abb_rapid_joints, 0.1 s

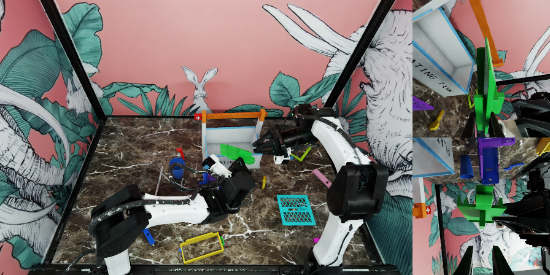R joints 2 108 99 -80 -66 96, 347 -134 266, -3 92 -40, -100 1 9, 21. L joints -65 101 63 20 -50 -85, 312 -74 227, 94 -25 -22, 12 -37 92, 14. Camera -136 48 887, 64 -1 -76, 0 -100 1
T_ROB_R: MoveAbsJ [2.5,107.7,99.1,-80.2,-66.0,96.3], vmax, fine, tool0;
T_ROB_R: g_MoveTo 20.8;
T_ROB_L: MoveAbsJ [-65.1,101.0,62.6,20.4,-49.5,-84.6], vmax, fine, tool0;
T_ROB_L: g_MoveTo 13.5;

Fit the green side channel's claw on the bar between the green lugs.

T_ROB_R: MoveAbsJ [0.9,110.7,101.5,-86.5,-66.5,90.9], vmax, fine, tool0;
T_ROB_R: g_MoveTo 21.4;
T_ROB_L: g_MoveTo 0.0;
